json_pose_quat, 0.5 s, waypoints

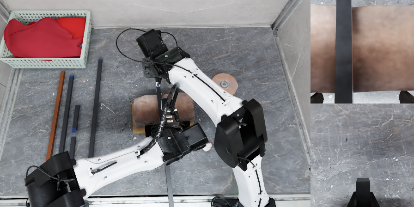R 484 -24 106, 50 8 -86, 9 -100 -5, 14. L 270 -55 78, 61 3 -79, 6 -100 1, 94. Camera 71 -14 781, 37 -1 -93, -2 -100 0
{"right": {"position": [0.484, -0.024, 0.106], "rotation": [0.034, -0.964, -0.035, -0.263], "gripper": 0.014}, "left": {"position": [0.270, -0.055, 0.078], "rotation": [0.008, -0.947, -0.031, -0.321], "gripper": 0.094}}

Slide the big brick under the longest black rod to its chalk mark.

{"right": {"gripper": 0.000}, "left": {"position": [0.322, -0.044, 0.083], "rotation": [0.012, -0.925, -0.073, -0.372]}}
